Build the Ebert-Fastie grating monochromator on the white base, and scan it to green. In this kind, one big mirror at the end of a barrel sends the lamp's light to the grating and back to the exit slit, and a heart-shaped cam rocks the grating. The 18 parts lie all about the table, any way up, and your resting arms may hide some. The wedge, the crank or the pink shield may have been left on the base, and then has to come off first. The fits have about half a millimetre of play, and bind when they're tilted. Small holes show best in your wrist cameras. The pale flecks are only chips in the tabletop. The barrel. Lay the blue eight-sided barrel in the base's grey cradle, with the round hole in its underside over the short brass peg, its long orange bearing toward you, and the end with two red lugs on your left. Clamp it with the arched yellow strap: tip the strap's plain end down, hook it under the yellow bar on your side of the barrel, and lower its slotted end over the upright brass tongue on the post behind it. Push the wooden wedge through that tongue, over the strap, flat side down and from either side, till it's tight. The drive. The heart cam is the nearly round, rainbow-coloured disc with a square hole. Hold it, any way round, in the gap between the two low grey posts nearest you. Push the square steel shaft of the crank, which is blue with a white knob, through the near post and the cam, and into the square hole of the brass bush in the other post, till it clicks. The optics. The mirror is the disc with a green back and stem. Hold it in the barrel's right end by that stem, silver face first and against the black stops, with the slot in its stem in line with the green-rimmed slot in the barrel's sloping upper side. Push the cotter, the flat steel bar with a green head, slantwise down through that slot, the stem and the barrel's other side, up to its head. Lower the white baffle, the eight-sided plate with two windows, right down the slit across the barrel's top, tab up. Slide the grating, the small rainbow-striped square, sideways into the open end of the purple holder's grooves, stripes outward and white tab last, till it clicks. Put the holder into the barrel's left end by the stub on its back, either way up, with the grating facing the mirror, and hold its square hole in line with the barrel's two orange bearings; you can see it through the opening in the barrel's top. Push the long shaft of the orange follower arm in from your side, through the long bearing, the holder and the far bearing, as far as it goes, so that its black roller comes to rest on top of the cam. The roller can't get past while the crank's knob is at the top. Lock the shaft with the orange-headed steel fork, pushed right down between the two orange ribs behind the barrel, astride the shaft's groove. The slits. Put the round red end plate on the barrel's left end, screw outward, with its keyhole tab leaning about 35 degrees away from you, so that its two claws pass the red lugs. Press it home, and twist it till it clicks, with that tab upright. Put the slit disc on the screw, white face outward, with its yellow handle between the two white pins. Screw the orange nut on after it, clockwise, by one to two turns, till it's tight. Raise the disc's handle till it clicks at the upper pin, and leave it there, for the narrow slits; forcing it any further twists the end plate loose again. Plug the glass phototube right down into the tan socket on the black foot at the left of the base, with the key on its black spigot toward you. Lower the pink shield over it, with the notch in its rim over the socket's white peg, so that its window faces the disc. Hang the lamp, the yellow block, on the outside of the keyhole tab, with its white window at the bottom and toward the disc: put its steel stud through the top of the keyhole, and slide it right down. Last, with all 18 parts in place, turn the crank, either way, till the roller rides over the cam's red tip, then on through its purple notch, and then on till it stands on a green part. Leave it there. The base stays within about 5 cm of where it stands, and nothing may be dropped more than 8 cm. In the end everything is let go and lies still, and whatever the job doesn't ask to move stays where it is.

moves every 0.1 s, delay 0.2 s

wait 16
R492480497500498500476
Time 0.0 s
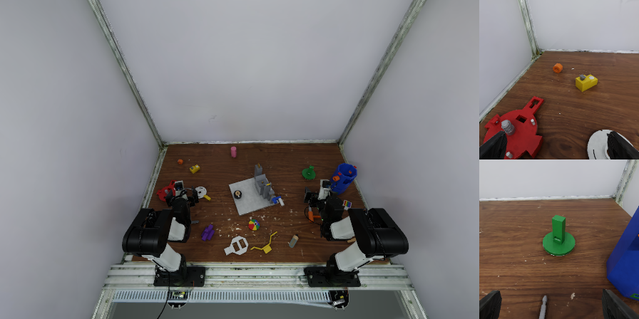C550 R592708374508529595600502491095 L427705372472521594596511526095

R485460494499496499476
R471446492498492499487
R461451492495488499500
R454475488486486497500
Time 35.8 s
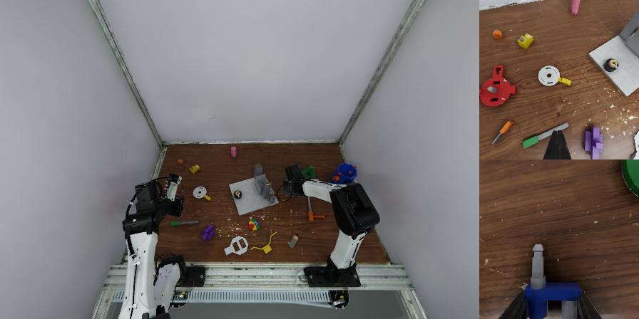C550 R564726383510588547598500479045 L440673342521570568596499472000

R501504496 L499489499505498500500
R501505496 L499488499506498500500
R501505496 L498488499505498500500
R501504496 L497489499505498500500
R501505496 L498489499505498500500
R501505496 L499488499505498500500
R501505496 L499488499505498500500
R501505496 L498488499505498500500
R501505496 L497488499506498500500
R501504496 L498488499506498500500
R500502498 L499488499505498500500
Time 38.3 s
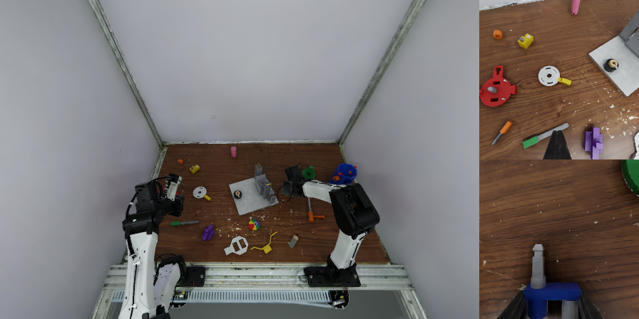C550 R564727383510587548598500479052 L440673343521570568596499472000

R499494507 L498489499505498500500
R499494506 L498489499505498500500
R499495505 L499489499505498500500
R499496504 L499489499505498500500
R499496503501500501500 L498489499505498500500
R499497502 L497489499505498500500
R499497502 L498489499505498500500
R499497502 L499489499505498500500
R499497502 L499489499505498500500
R499497502 L498489499505498500500
R499497502 L497489499505498500500
R499497502 L498489499505498500500
R499497502 L499488499505498500500
R499497502 L499488499505498500500
R499497502 L498488499505498500500
R499497502 L497488499506498500500
R499497502 L498488498506498500500
R499497502 L499488498506498500500
R499497502 L499489499505498500500
R499497502 L498490499505498500500
R499497502 L498490499505498500500
R498489496 L498489499505498500500
R497481491 L498490499505498500500
R497473487 L498490499505498500500
R498470484 L498489499505498500500
R496470487496500499500 L499490499505498500500
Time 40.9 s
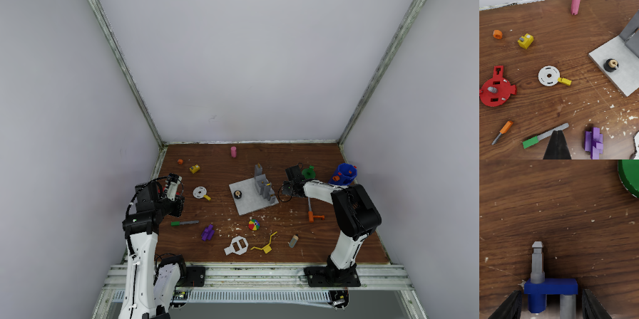C550 R564724382510587549598501479057 L440673342521570568596499472000

R494469491492499499500 L499489499505498500500
R492469503486499499500 L498489499505498500500
R493470511482499500500 L497490499505498500500
R497489513477499500500 L498489499505498500500
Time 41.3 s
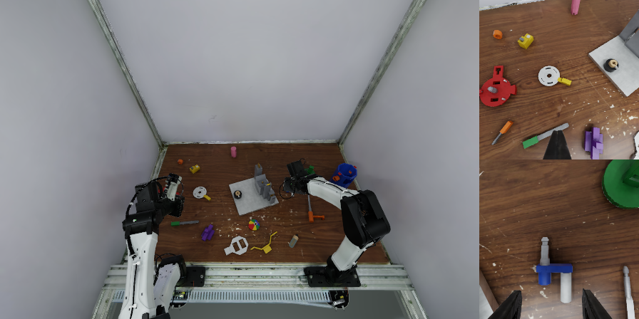C550 R563712381509587548598502479057 L440673342521570568596499472000

R502511505474499499500 L499489499505498500500
R507523493475499498500 L499489499505498500500
R506525486481498498500 L498489499505498500500
R502521486488498498500 L497489499505498500500
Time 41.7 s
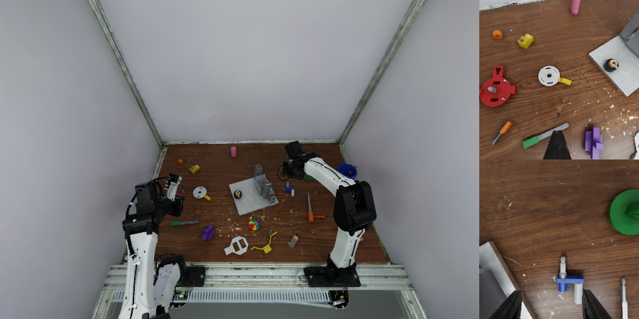C550 R561704392506593537598502479057 L440673342521570568596499472000

R501518491492498499500 L498489499505498500500
R501519496494498499500 L499489499505498500500
R501521497495499498500 L499489499505498500500
R501521498496499498500 L498489499505498500500
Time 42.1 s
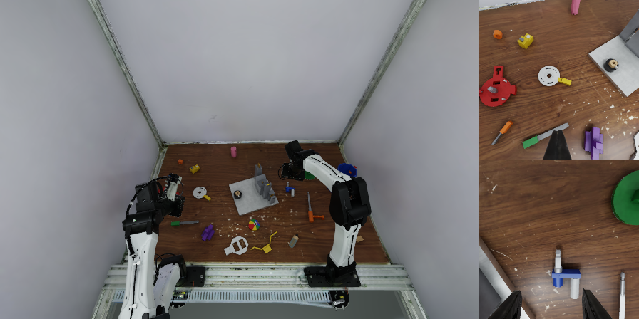C550 R561707390506596529598500479057 L440673342521570568596499472000

R501521499496499498500 L497489499505498500500
R502520498496499498500 L498489499505498500500
R502519497496499498500 L499488499505498500500
R502516496496499498500 L499488499505498500500
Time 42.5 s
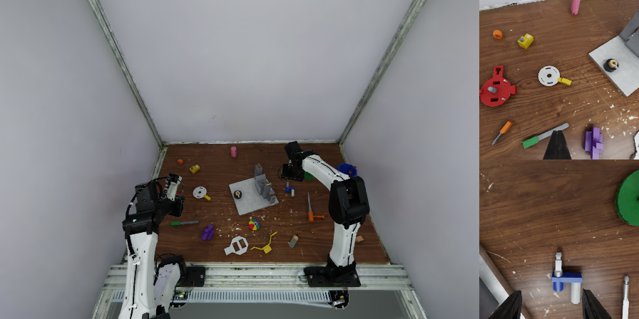C550 R561709390505596528598500480057 L440673342521570568596499472000

R502514495496499498500 L498488499505498500500
R502514495496499498500 L497488499505498500500
R502514495496499498500 L498488499505498500500
R502514495496499498500 L499488498506498500500
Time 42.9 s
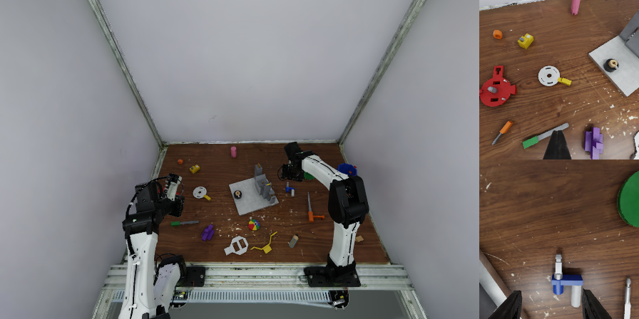C550 R561710391505596528598500480057 L440673342521570568596499472000

R502514495496499498500 L499488498506498500500
R502514495496499498500 L498488499505498500500
R502512495496499498500 L498490499505498500500
R501510496497499499500 L498489499505498500500
R501509496497500499500 L499488499505498500500
R501509496497500499500 L499489499505498500500
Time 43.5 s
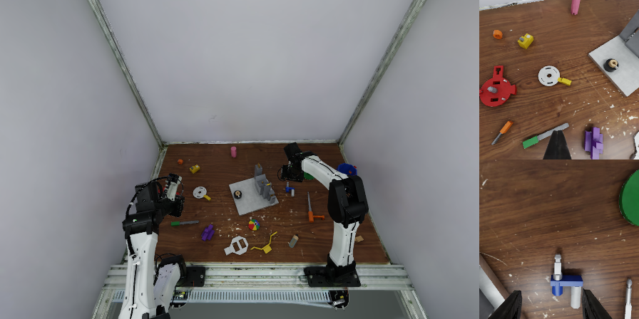C550 R562712390506596527598500480057 L440673342521570568596499472000

R502509496497500499500 L498489499505498500500
R502509496497500499500 L497488499505498500500
R501509496497500499500 L498489499505498500500
R501509496497500499500 L499488499505498500500
R501508496497500499500 L499488499506498500500
R501508496497500499500 L498488499505498500500
R501509496497500499500 L498489499505498500500
R501508496497500499500 L498489499505498500500
R501508496497500499500 L498488499505498500500
R501508496497500499500 L498488499505498500500
R501509496497500499500 L498488499505498500500
R501508496497500499500 L499488498506498500500
R501508496497500499500 L499488498506498500500
R501507497 L499488499505498500500
R501507497 L498489499505498500500
R501507497 L498489499505498500500
R501506497 L498488499505498500500
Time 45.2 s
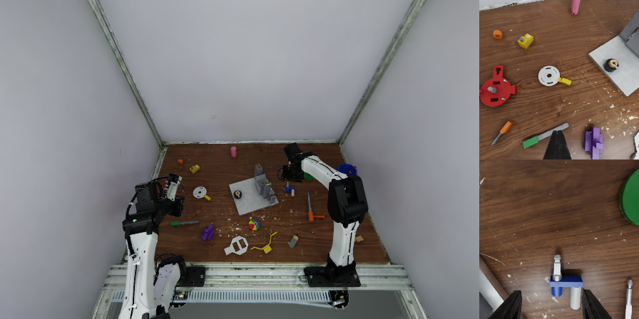C550 R562712390506596526598500480057 L440673342521570568596499472000

R501505497 L498489499505498500500
R501504497 L498489499505498500500
R501503497 L498488499505498500500
R501502498 L499489499505498500500
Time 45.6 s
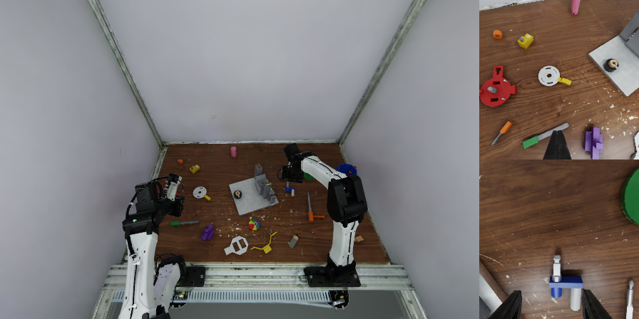C550 R562713390506597526598499480057 L440673342521570568596499472000

R501502498 L499488499505498500500
R500502498 L498488499505498500500
R500502498 L497488499505498500500
R501502498 L498488499506498500500
R501501498 L499488499506498500500
R501501498 L499488499505498500500
R500501498 L498489499505498500500
R500501498 L498489499505498500500
R501501498 L498488499505498500500
R500501498 L499489499505498500500
R501509500499499499475 L498488499505498500500
R502517502499499499475 L498488498505498500500
R502524503499499499486 L498488499505498500500
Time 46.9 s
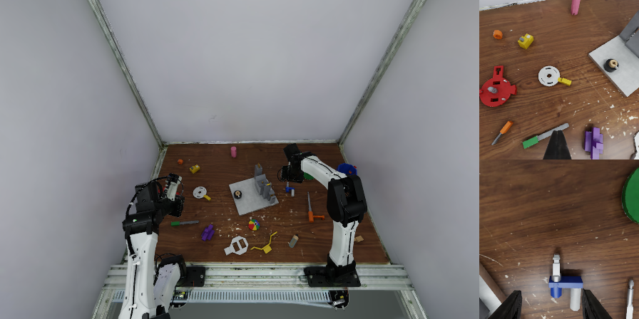C550 R562713390506597525598499480052 L440673343521570568596499472000

R502525505 L499488498505498500500
R501518506 L499488498505498500500
R500512507 L498488498505498500500
R500509506 L498488499505498500500
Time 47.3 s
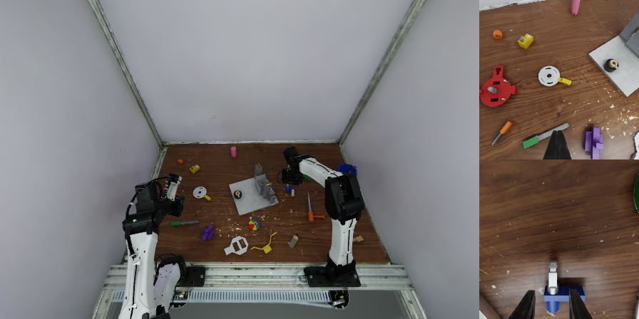C550 R562720390507597523598497481033 L440673343521570568596499472000

R500510505 L498489499505498500500
R500511504 L499488499505498500500
R501510503 L498488498505498500500
R501510503 L498488498505498500500
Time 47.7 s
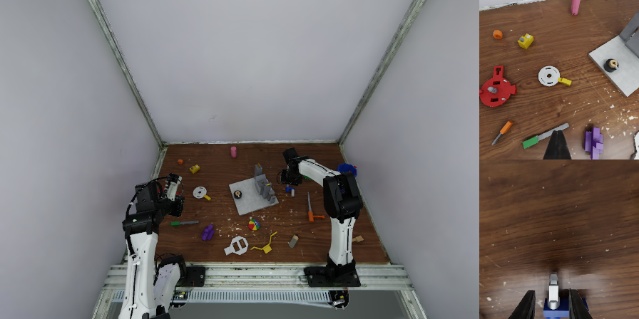C550 R562723391507597524598498481033 L440673343521570568596499472000

R501510503 L498488499506498500500
R500509503 L499488499505498500500
R500506502 L499488499505498500500
R500504501 L498489499505498500500
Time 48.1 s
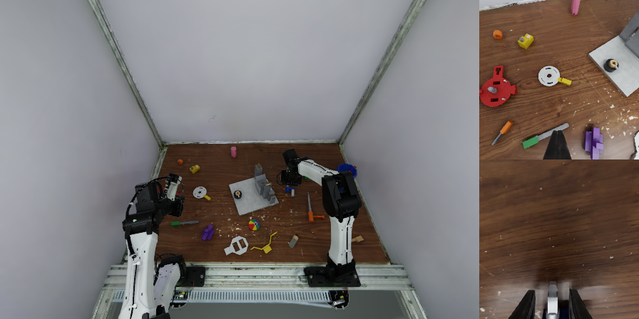C550 R563725392507597524598498481033 L440673343521570568596499472000

R500502500 L498488499505498500500
R500502500 L498488499505498500500
R500502499 L498488499505498500500
L498488498506498500500
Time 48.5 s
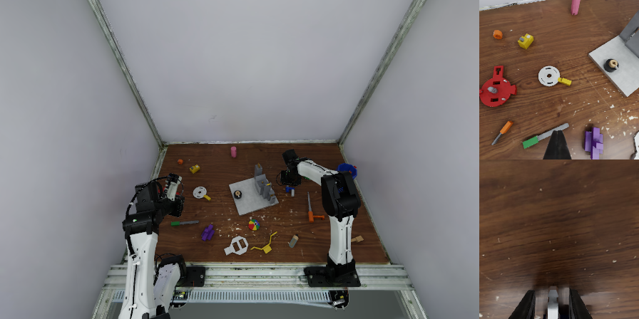C550 R563726392507597524598498481033 L440673343521570568596499472000

L498488498505498500500
L499488499505498500500
L499489499505498500500
L498488499505498500500
L498488499505498500500
L498489499505498500500
L498488498506498500500
L498488498505498500500
L499489499505498500500
L499489499505498500500
L498488499505498500500
L497489499505498500500
R500500500499500500467 L498489499505498500500
R500500500499500500467 L499488498505498500500
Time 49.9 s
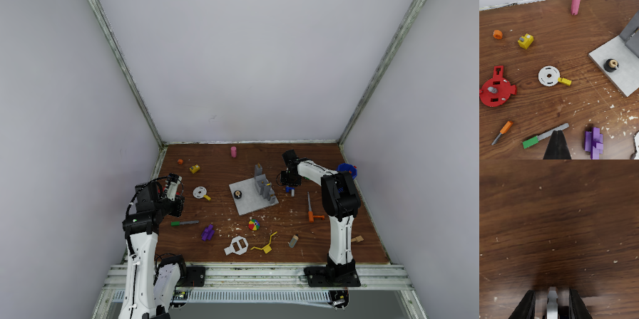C550 R563727392507597524598498481033 L440673343521570568596499472000

R500500500499500500488 L499488499505498500500
R500500500500500500493 L498489499505498500500
R500500500500500500493 L498488499505498500500
R500500500499500500493 L498488499505498500500
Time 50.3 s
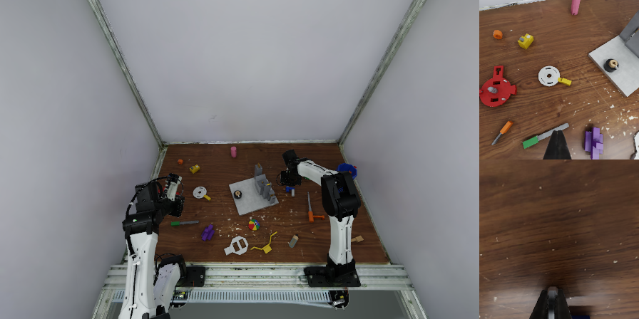C550 R563727392507597524598498481008 L440673343521570568596499472000

L498488498505498500500
L498488498505498500500
L499488498505498500500
L499488499505498500500
L499488498505498500500
L498488499505498500500
L497488499505498500500
L498488499505498500500
L498488498505498500500
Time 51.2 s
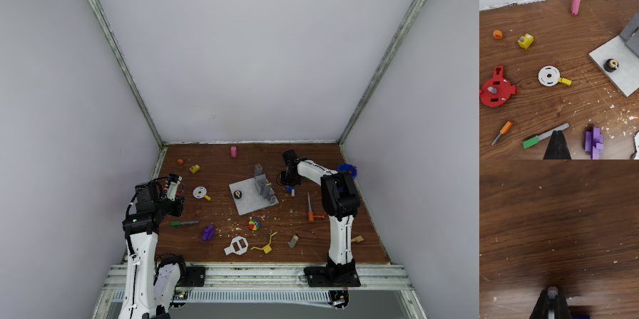C550 R563727392507597524598498481008 L440673343521570568596499472000

L499488498505498500500
L499488498505498500500
L499488499505498500500
L498488499505498500500
R500493501 L501474501506499498532
R500487501 L505459504506500497532
R500483501 L508450505507502496521
R500478502 L515448507506504493500
R500475501 L522453505505506490500
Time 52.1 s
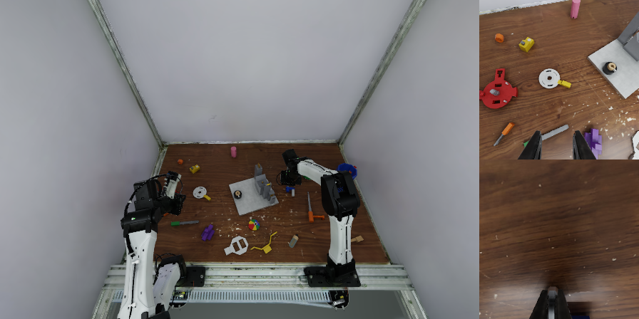C550 R563726392507597522598497482008 L440669344522569570596499471031

R500474501 L523459503503506489500
R495455506506501501493 L527458504503508487500
R490436511509501502493 L531455506504509486500
R486427514513502503493 L532459505504509486500
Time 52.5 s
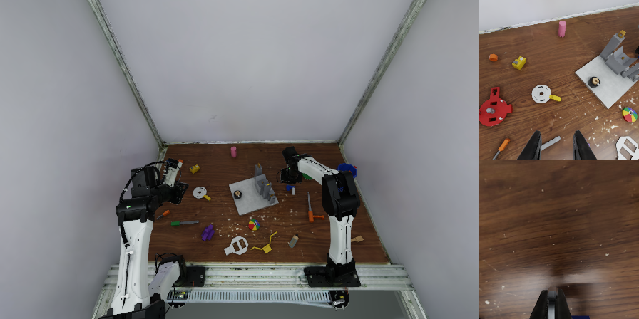C550 R563722392507598521598497482008 L446657349531565569593493465032

R485426513515503504493 L529464502503508487500
R483433506515503503493 L525468500503507488500
R486450502511502502493 L517473498504505490500
R484452503512503503493 L516479497504504491500
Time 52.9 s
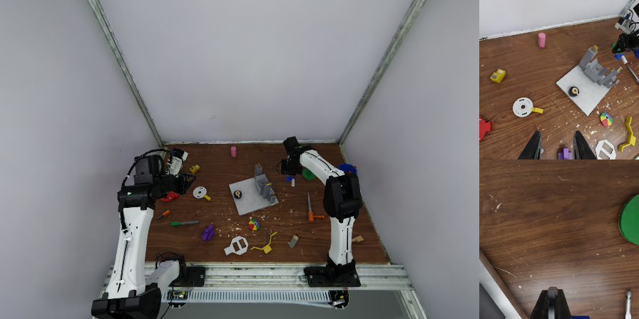C550 R560707398505596529598501480008 L454650353545561565588483456032

R484448504514504504493 L517483498504504491500
R480440506517504505493 L519485500505506491500
R483443506517503505493 L515487501504504493500
R482441505518504506493 L513493505504502495500
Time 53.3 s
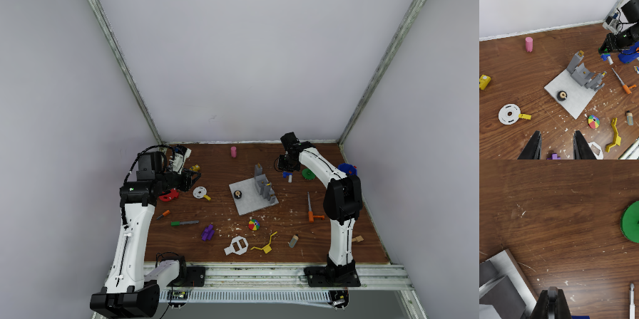C550 R555699398503594535598505478008 L459648354553558562584476451032

R481441505518504507493 L514495508504501496500
R476437507520505508493 L514498511504500497500
R479443507519504507493 L508496511505498498500
R478441505520504509493 L502491508505497498500
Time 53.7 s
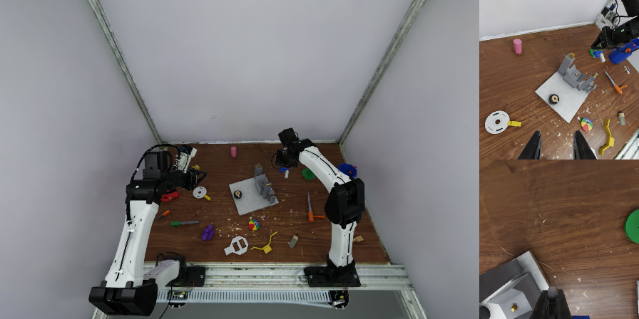C550 R550689399500590544597511477008 L465649355558556559580472448032

R477439503520504511493 L498487504506496499500
R474434503521505513493 L497486501506497499500
R478441503519504511493 L498487500505497499500
R476439502520504512493 L497488499505498499500
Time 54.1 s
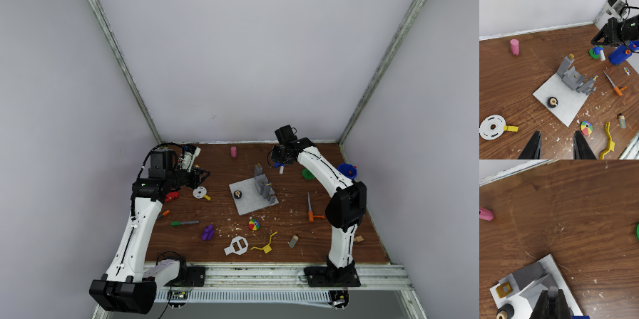C550 R543679400495585553595520477008 L467651358558556559580472448032

R475439501520504514493 L498488499504498499500
R471435499521504516493 L498488498504498499500
R466432496522503518493 L498488498504498499500
R465431495522503520493 L498488498504498499500
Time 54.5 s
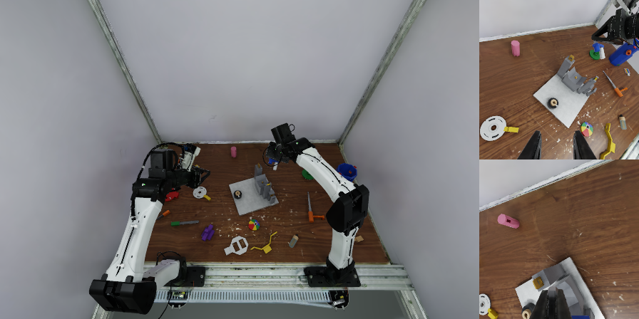C550 R535671400489578561593530478008 L467651358558556559580472448032

R467434494520503520493 L498488498504498499500
R467439492519503521493 L497488498504498499500
R466443490517503522493 L498489498505498499500
R467446489516503522493 L498489499504499500500
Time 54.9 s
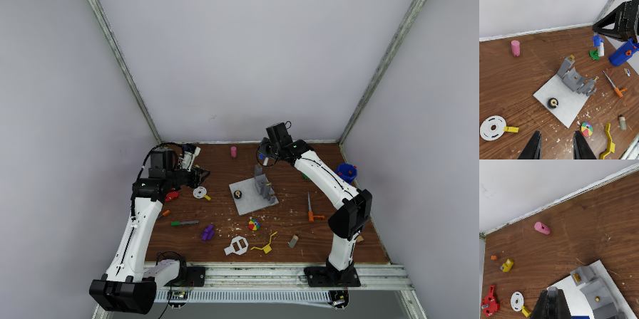C550 R524659398478568570588545483008 L467651358558556560581472448032

R465447486515502523493 L498491499504499500500
R465449484515501524493 L498493499
R467451484514501524493 L498493499
R466453482513500525493 L498493499
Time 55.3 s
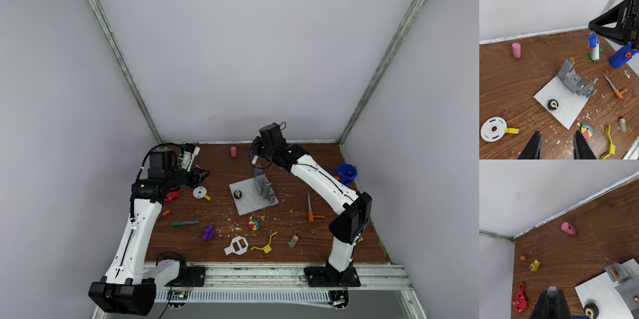C550 R512652395468558575579560487008 L466650358558554561581472448032

R465453480512499526493 L498493499
R466455479512499525493 L498493499
R465460477510498526493 L498494499
R465463475509497526493 L499495500
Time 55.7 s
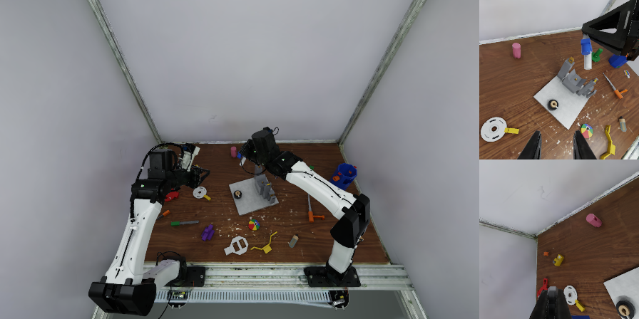C550 R500649389458549576569572492008 L466650358558554561581472448032

R465466474508497527493 L499497500
R476463480508498522493
R479465481507498521493
R482468483507498520493
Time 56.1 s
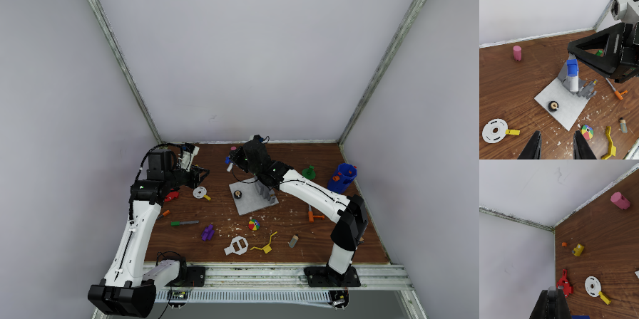C550 R488650383448541575557582495008 L466648358558553562581473448032

R482476482506498518493
R483477481505497516493
R488472485506498515493
R491474489506499514493
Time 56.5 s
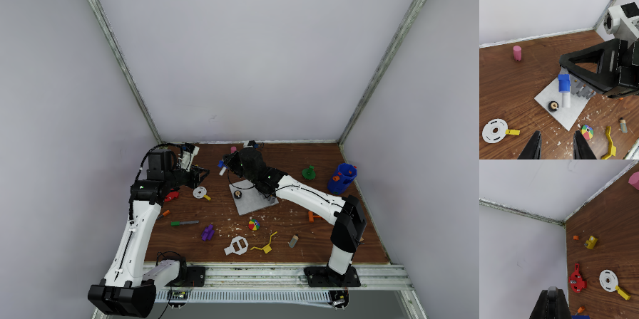C550 R482651379442535573549587497008 L466648358558553562581473448032

R493478491505499512493
R493480490504499511493
R493481490504498510493
R492484490504498509493
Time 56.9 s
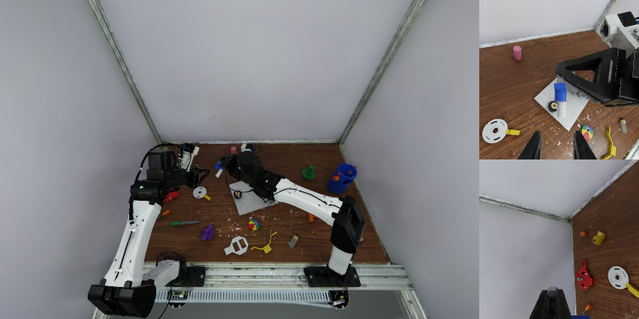C550 R479651377439531573544590498008 L466648358558553562581473448032

R492487491504498509493
R492487491504498508493
R493486492504498508493
R495485493504499507493
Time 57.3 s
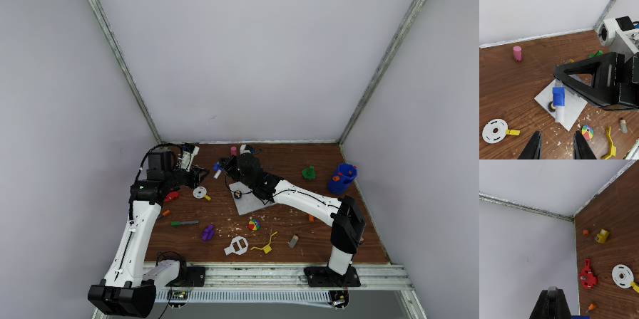C550 R478652376438530573541591498008 L466648358558553562581473448032

R495486494503499507493
R496486494503499506493
R496486493503499506493
R496487494503499506493
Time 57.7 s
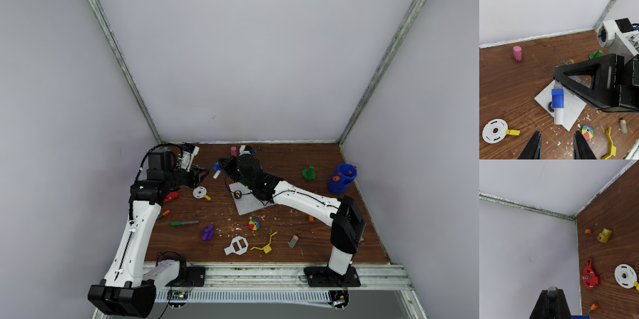C550 R477652376437528573540592498008 L466648358558553562581473448032

R496487494503499506493
R496487494503499505493
R496487494504499505493
R496487494504499505493
R496487494503499505493
R496487493503499505493
R496487493503499505493
R496487494503499505493
R496487494503499505493
R496487494503499505493
R496487494503499505493
R496487494503499505493
R496487494503499505493
R497488495503499505493
R499490496503499504493
R501492498502500503493
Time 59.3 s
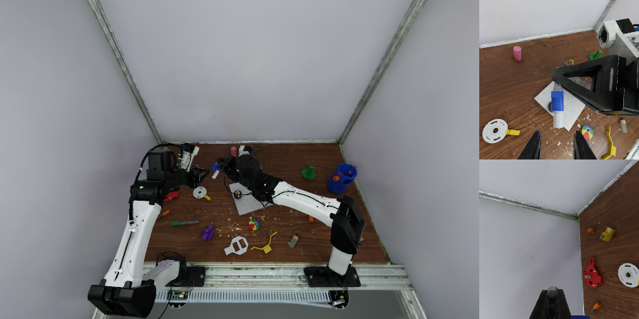C550 R476651374436526572538593500008 L466648358558553562581473448032

R502492499
R502491499
R502492499
R502493499
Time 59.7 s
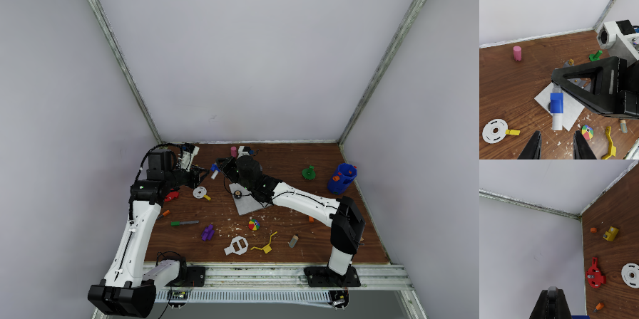C550 R476650374435525572536593501008 L466648358558553562581473448032

R502492499
R502493499
R502493498
R502493499
R502493499
R502493498 L504504505
R502493499 L508508509500499500500
R502493499 L511512513
R502493498 L513518515
R502493498 L509520513496498500500
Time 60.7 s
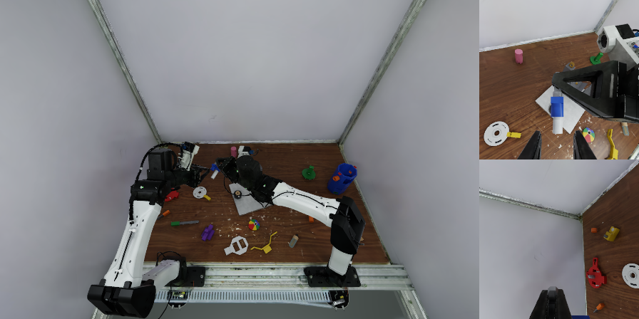C550 R476650374435524572536593501008 L467647359557551564581475447032

R502493498 L507520512496498500500
R502493499 L506517510496499500500
R502493499 L507518509497499500500
R502493498 L507519508496500500500
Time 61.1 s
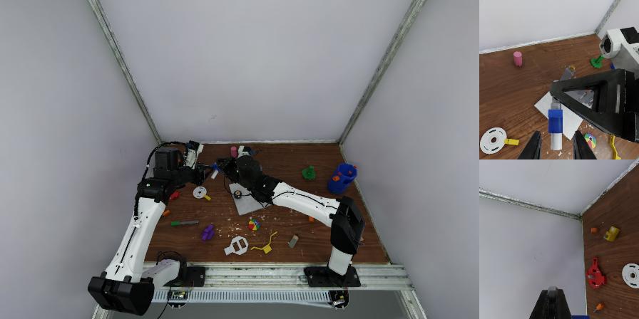C550 R476650374435524572536593501008 L470649362557551565582475448032

R502493498 L507518506496500501500
R502493499 L507518507496500501500
R502493499 L507518507496500501500
R502493498 L506518506496500500500
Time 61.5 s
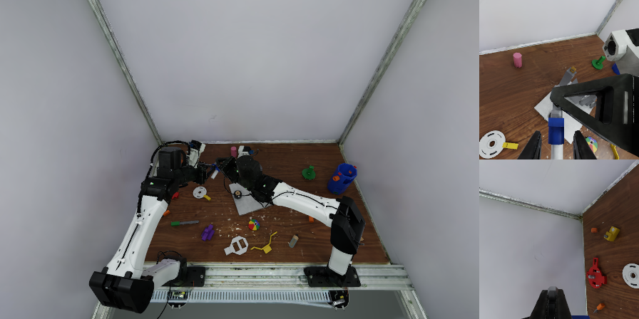C550 R476650374435524572536593501008 L471650364557551565582475448032

R502493498 L504517504496500500500
R502493499 L504516503496500500500
R502493499 L503515502496500501500
R502493498 L503516501496500501500
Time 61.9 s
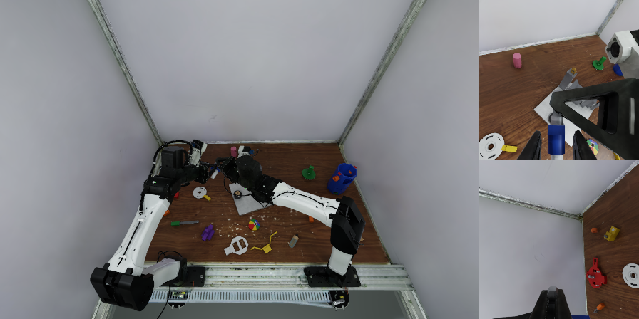C550 R476650374435524572536593501008 L472651365556551565582475449032

R502493499 L503516501496501501500
R502493499 L503516501496501501500
R502493498 L503516500496501500500
R502493499 L503516500496501500500
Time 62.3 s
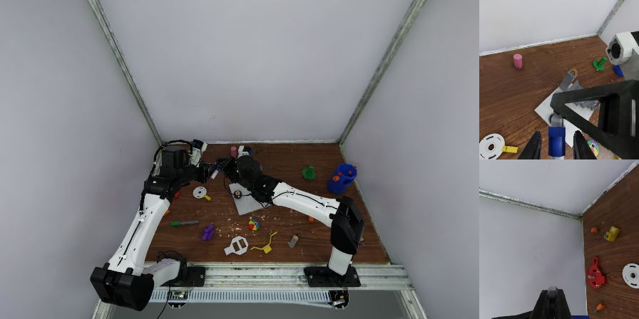C550 R476650374435524572536593501008 L472651366556551565582475449032

R502494499 L503516500496501500500
R502493498 L503514500496501500500
R502493498 L503514500496501500500
R502493499 L503514500496501500500
R502493499 L503514500496501500500
R502494499 L503514500496501500500
R502493499 L503514500496501500500
R502494499 L503513499496501500500
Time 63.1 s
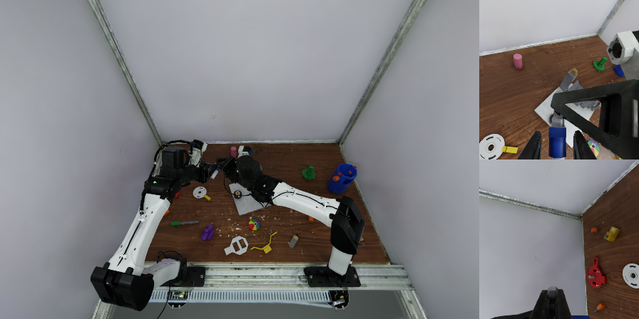C550 R476650374435524572536593501008 L472652366556551565582475449032

R502494499 L503509499497501500500
R502494498 L502504499
R502494499 L502501499
R502494499 L502501499
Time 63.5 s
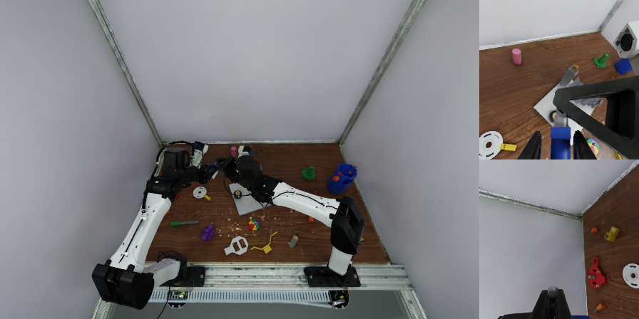C550 R476650374435524572536593501008 L473655366556553564582474449032

R502493498 L502501499
R502494498 L502501499
R502494499 L501501499
R502494499
R502493499 L501501499499500500475
R502493499 L501501499499500500475
R502493499 L500501499500500500488
R502493499 L499501500500500501492
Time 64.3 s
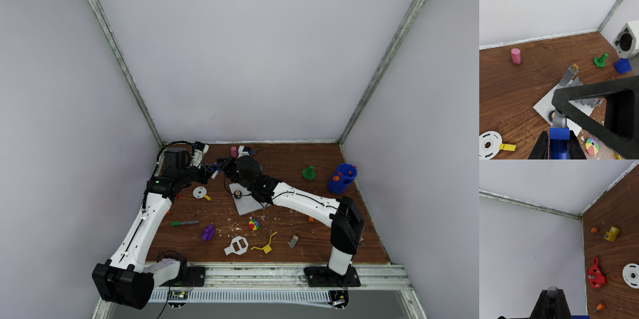C550 R476650374435524572536593501008 L473655366557553563582474449017

R502493499 L499501500500500501492
R502493499 L499501500500500501492
R502494499
R502494499
R502494498
R502494499
R502494499
R502494499
R502494499
R502494499
R502494499
R502494499
R502494499
R502494499
R502494499
R501497499500500500514
R500499500500500500509
R499503501499500500507
R497509503
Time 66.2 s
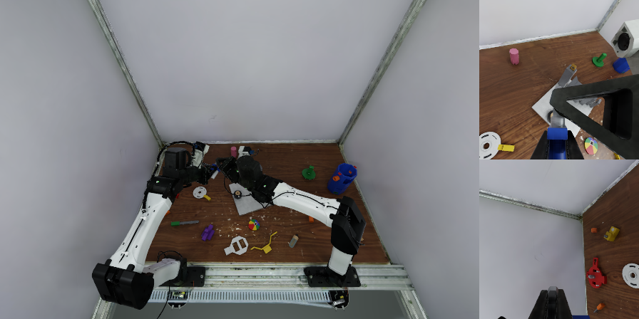C550 R476650374435524572536593501014 L473655366557553563582474448016

R496511504498500498500
R497509503
R497508503499500499500
R498506503
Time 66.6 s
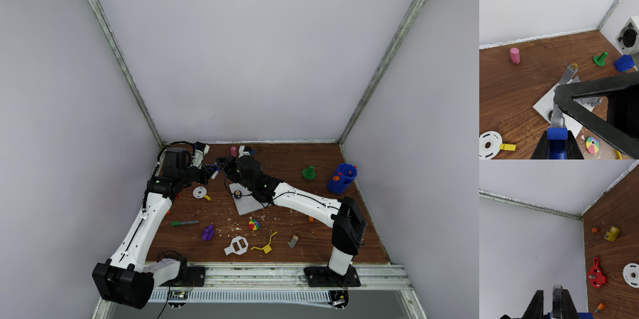C550 R476649374435524573535593501018 L473655366557553563582474448016

R498505502
R498504502
R499503502500500499500
R499502502
R499503502
R499503502
R498503502
R499503502
R499503502
R498503502
R498503502
R498503502
R499502502
R499503502
R498503502
R498502502
R505501495 L500502498493496498490
R512499487 L499505496486493496490
R517497481 L500513496479489495490
R518497478 L503521497476488495490
R521500484500501497500 L505529496474486496490
